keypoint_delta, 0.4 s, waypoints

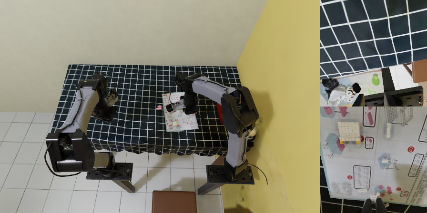R 138 826 471, 2 100 -3, -20 3 98, 6. L -250 742 382, 0 100 -1, 96 0 -28, 26. Camera 879, -1 85 52, 100 1 0

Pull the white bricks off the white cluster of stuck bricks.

R496511506498500509500499500 L500500500505500498496500501
